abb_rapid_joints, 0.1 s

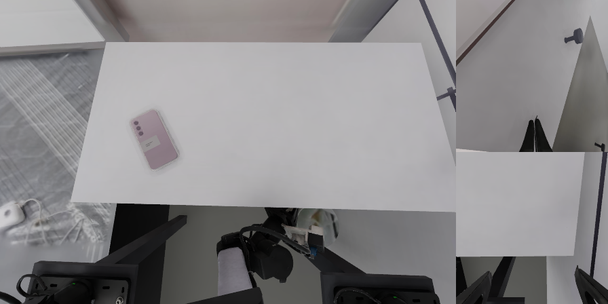R joints -34 81 62 -63 -6 -33, 231 -440 281, 20 1 -98, 0 -100 -1, 88. L joints -78 160 67 75 -30 31, 194 -186 59, 66 -70 -26, -67 -40 -63, 0. Camera 229 7 553, 21 2 -98, 3 -100 -1
T_ROB_R: MoveAbsJ [-33.9,80.6,61.9,-62.7,-6.4,-32.7], vmax, fine, tool0;
T_ROB_R: g_MoveTo 87.9;
T_ROB_L: MoveAbsJ [-77.9,159.8,66.7,74.7,-29.9,31.0], vmax, fine, tool0;
T_ROB_L: g_MoveTo 0.0;

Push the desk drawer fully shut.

T_ROB_L: MoveAbsJ [-76.1,161.8,68.2,75.4,-32.3,32.6], vmax, fine, tool0;
